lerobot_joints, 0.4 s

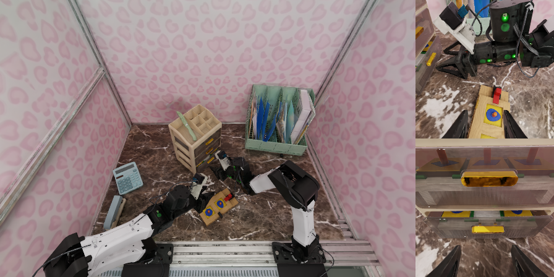R joints 37 117 48 47 -9 -3, 391 18 66, 65 67 -36, 72 -70 -1, 65. L joints -50 53 20 8 0 -12, 204 61 152, 58 -70 -42, -69 -69 20, 43. Camera -117 55 887, 64 1 -77, 0 -100 -1
{"right_j1.pos": 37.0, "right_j2.pos": 117.2, "right_j3.pos": 48.2, "right_j4.pos": 47.3, "right_j5.pos": -8.8, "right_j6.pos": -3.1, "right_grip.pos": 68, "left_j1.pos": -49.6, "left_j2.pos": 53.4, "left_j3.pos": 20.3, "left_j4.pos": 8.2, "left_j5.pos": 0.3, "left_j6.pos": -12.2, "left_grip.pos": 45}

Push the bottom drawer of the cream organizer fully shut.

{"right_j1.pos": 36.8, "right_j2.pos": 119.8, "right_j3.pos": 51.2, "right_j4.pos": 48.1, "right_j5.pos": -9.1, "right_j6.pos": -4.2, "right_grip.pos": 69, "left_j1.pos": -49.6, "left_j2.pos": 53.4, "left_j3.pos": 20.3, "left_j4.pos": 8.3, "left_j5.pos": 0.3, "left_j6.pos": -12.2, "left_grip.pos": 46}
